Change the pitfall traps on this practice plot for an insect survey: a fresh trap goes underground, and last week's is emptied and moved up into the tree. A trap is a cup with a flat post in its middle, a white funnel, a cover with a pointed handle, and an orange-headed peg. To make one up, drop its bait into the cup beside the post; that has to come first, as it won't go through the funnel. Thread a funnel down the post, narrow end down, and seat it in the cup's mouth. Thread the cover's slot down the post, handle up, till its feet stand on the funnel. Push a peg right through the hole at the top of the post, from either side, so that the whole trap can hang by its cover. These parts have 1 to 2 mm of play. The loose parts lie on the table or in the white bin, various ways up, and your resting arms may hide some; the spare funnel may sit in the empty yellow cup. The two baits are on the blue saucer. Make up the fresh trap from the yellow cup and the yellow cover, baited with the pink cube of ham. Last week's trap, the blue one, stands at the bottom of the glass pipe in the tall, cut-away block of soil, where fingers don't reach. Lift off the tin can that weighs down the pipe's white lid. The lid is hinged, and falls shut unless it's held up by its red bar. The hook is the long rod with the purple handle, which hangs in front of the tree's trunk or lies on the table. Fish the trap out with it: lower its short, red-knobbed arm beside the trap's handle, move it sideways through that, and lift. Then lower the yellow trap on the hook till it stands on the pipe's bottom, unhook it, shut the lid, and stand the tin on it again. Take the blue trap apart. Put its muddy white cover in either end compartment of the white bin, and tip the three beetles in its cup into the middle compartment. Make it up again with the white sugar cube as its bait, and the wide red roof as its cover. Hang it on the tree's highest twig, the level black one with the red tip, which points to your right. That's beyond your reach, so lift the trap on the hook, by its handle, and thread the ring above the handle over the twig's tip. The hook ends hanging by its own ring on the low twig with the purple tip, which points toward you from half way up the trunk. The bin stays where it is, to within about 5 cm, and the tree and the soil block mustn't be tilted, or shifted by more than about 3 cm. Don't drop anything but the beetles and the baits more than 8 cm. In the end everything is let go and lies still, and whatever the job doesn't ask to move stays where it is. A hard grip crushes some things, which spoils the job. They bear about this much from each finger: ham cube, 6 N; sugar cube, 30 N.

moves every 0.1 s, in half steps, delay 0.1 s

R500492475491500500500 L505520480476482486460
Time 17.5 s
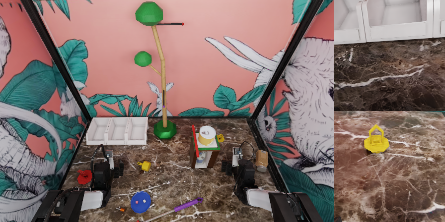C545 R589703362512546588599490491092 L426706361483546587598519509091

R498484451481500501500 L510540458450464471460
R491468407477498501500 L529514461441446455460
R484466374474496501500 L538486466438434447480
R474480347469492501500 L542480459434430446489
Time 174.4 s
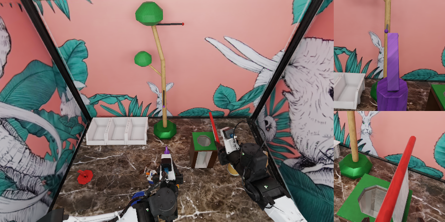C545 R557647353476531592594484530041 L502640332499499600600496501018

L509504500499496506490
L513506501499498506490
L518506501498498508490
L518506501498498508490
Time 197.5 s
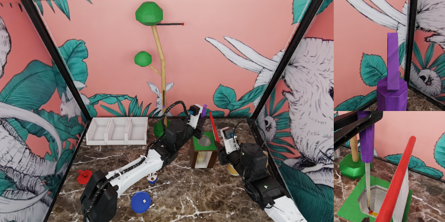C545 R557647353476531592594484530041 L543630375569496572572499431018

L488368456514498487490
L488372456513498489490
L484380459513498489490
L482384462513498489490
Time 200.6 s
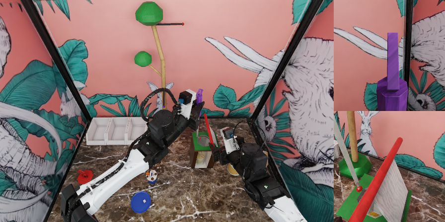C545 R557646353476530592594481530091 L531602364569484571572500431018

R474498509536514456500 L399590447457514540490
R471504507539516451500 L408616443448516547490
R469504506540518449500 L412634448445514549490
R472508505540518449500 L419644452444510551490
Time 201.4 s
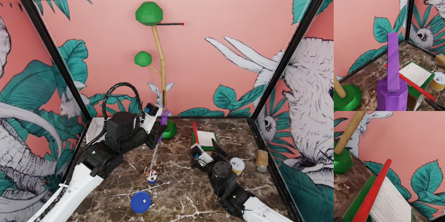C545 R542656353487512598574435518091 L500619351569531566569500428018

R495516497526516466500 L468638447445502540490
R502508497523516476500 L480634447447502537490
R500506496520514481500 L486636448447500537490
R498516495514512483500 L495642451447502537490
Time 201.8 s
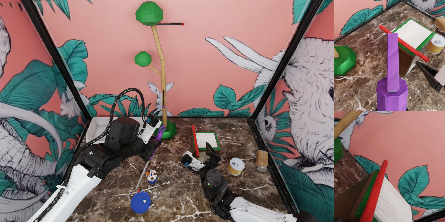C545 R539663353493505600559420508091 L495635344562556555569495427018

R496528495509510484500 L501650454447502537490
R502534476505510487500 L507652456446504534490
R506532457503512490500 L512646454446506531490
R512522433498508499500 L522640453446510527490
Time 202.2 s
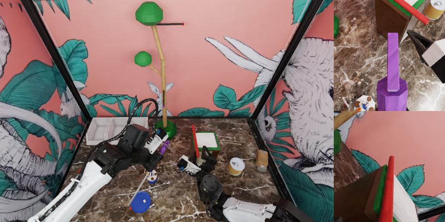C545 R537669351497501600551414503091 L496653336553576537566490426018

R514516423493506505500 L530636448444514521490
R564530440475518532500 L537634443443520516490
R609550463457532556500 L543628440442524513490
R632574485445538568500 L551624439442530509490
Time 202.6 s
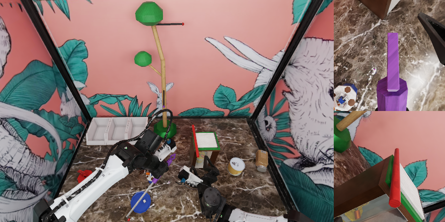C545 R537671341496504600554416505091 L500669332547586519563483424018

R630598493438534568500 L554620437444534505490
R610606493435526569500 L557612436443536502490
R595596494436520576500 L559604437445536499490
R588572499445518581500 L560598442447534500490
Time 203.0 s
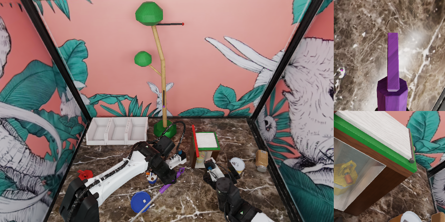C545 R560677341512526596581442506091 L509687326544589491553467422018

R585556504454516584500 L557596445449534501490
R588572504459520576500 L547590451455528502490
R593588502461524568500 L533588454459522504490
R565602498467518550500 L517572462468514505490
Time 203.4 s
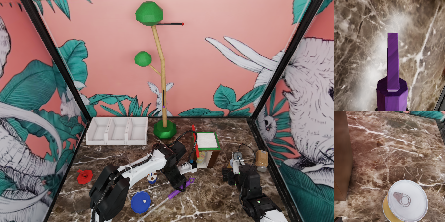C545 R584687344514553583598481495091 L520705321540585466539451422018

R541598496474512538500 L510560471476508502490
R507556499489500524500 L497550473480504503490
R495528502498498515500 L494550474482502504490
R492506502504498509500 L489544471480500507490
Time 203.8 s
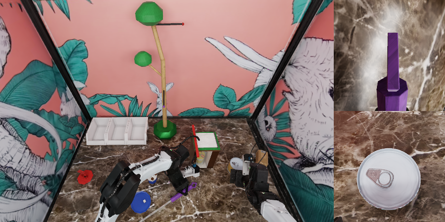C545 R593701343511568573599497487091 L523712320539583460535447423018

R494500503504498505500 L486542469479500509490
R497504498 L484534468479500509490
R498506496 L486530469480500507490
R500506496 L487530470480500507490
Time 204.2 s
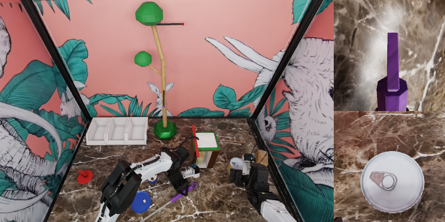C545 R592701343509567574599499488091 L523713320539583460535447423018

L486530472482500508490
L487526474484500507490
L490516481488500505490
L496504491495500502490
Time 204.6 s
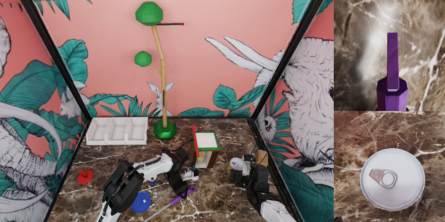C545 R593702343509567574599500488091 L522716318537581455536443426018

L500496496
L499496497
hold
hold
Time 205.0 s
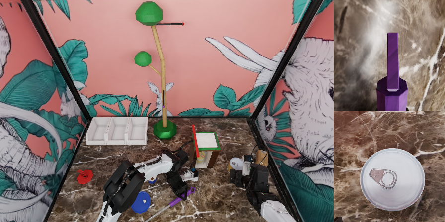C545 R593702343509567574599500488091 L521717317537581453536441428018

R503504520504500500500 L500498500500500500517
R503508539510500499500 L500498500500500500517
R504522546507500499500 L500498500500500500515
R504526546
R503520543504500500500
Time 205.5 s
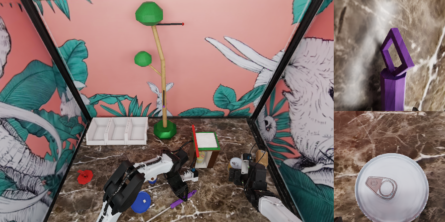C545 R593705347509566574599500488091 L522717317537580453536441428033

R503514543
R503508543505500498500 L494484510
R503504548508500498500 L487470518
R503504548507500499500 L481466529519496515500
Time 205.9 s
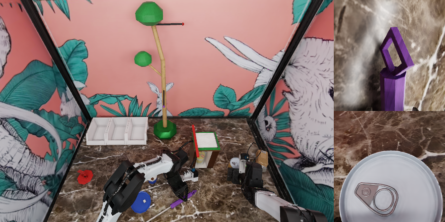C545 R594712350509568573599500488091 L521717316536580453536441428033

R503510543504500500500 L479466537539492529500
R501502535 L479466534553488540500
R500494528 L485458531563488543500
R499486522505498498500 L493456524565488539500
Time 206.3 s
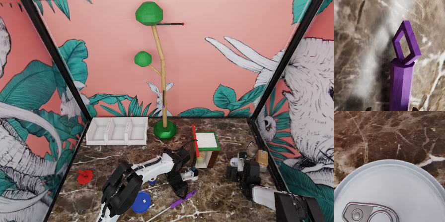C545 R594715353509569572599500487091 L519715318526590464542456421033

R500486521 L494462527565486539500
R499488518 L497464521557488533500
R499490518 L505462516552490525500
R499494513 L503460520539492516500
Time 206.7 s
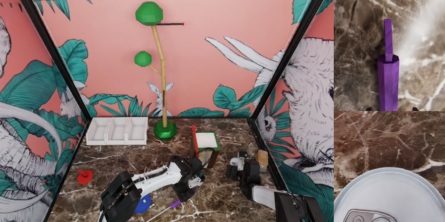C545 R594714354509568573599500487091 L520713316511598486546482413033

R499500506 L500460528528490507500
L495462534522488501500
L495464534517488498500
L495466529515490497500
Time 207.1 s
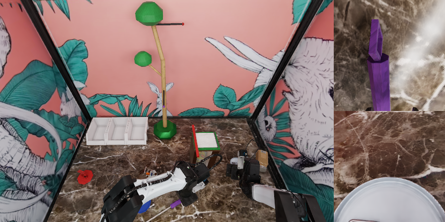C545 R594713356509567574599500487091 L522712314503600496545494411033

L496468528513492498500
L498470524511492497500
L499480518508494498500
L501492507
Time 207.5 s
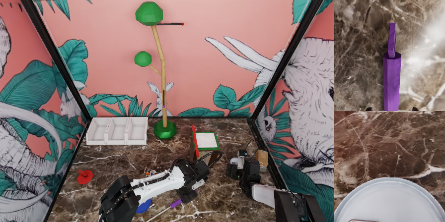C545 R594713356509567574599500487091 L521708317504600500548498412033

hold
L501504498
L501504498
L502504497
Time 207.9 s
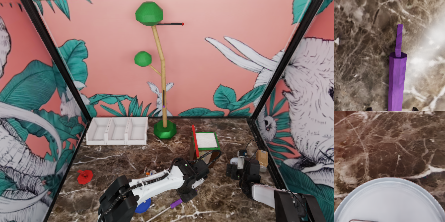C545 R594713356509567574599500488091 L521707318505600503550500413033

L501504498
L501504498
L501504498
L501504498
L501504498
hold
R500500500500500500460 L497504505523498508500
R500500500500500500460 L493506512547494515500
R500500500500500500460 L488506505562492521500
R500500500500500500460 L488500493565494523500
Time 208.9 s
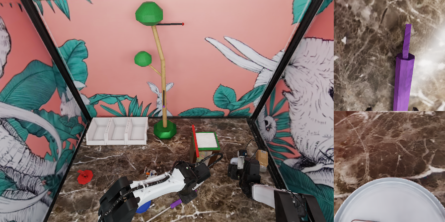C545 R594713356509567574599500488074 L520709318499599513550512414033

R500500500500500500460 L490492497567494520500
L488490500566492517500
L486496497562494517500
L489500491557498516500
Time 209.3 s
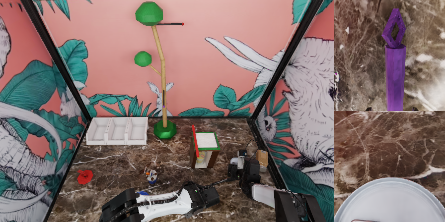C545 R594713356509567574599500488074 L519710313489591540544541420033

L491512500546498512500
L492528509535498511500
L489538524525496509500
L486544529516498509500
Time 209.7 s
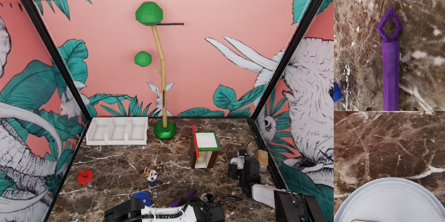C545 R594713356509567574599500488074 L520710311487581557541557429033

L481540529511498509500
L477536528508496509500
L480530523507498508500
L484526516506500510500
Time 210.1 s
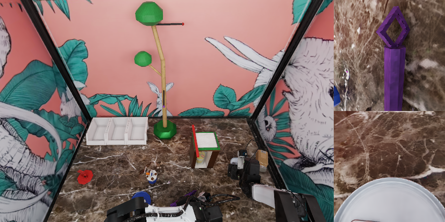C545 R594713356509567574599500488074 L519714313485579559543559432033

L485522510506502510500
L488520509506502510500
L486520508505500512500
L484520507505500512500
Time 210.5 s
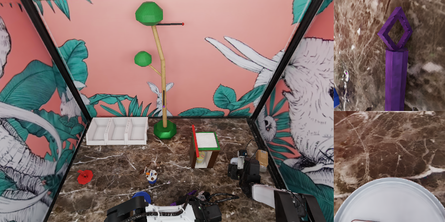C545 R594713356509567574599500488074 L519714314486579560543559432033

L487518506504500509500
L489510503503500506500
L495502504
hold
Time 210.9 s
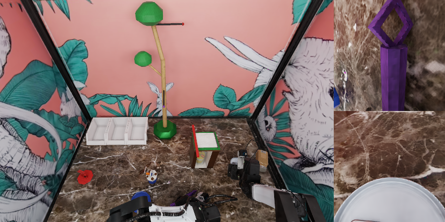C545 R594713356509567574599500488074 L517717315482577561540562433033

hold
hold
hold
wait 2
R499484486490500501490 L502500497498500499480
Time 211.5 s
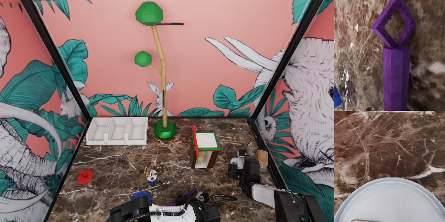C545 R594713356509567574599500488074 L517717315482576562540563433033

R498468471481500501490 L503502495498500499480
R496420466480500503490 L503502495498500499489
R496380466483500502490 L504502493
R498348476490500501490 L504502493
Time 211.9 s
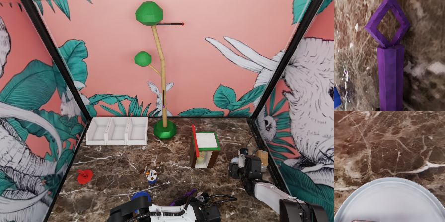C545 R594707354508571570599500488074 L517717315482576562540563433018

R498342478493500501490 L503502495
R495350476490500501490 L503502495498500499506
R492354477490500501490 L505502496
R469350494497494501490 L510508487476504489500
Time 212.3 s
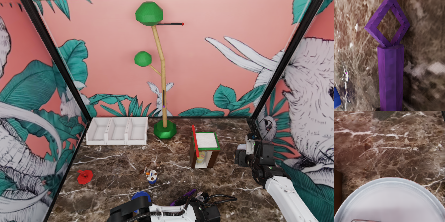C545 R594678356508569572599500488074 L517717315482576562540563433018

R447344509505488498490 L518514480453510478500
R399390523504474500490 L519514474439510470500
R374440532500468500490 L519514471428512464500
R358496535495464502490 L519512467428514461500
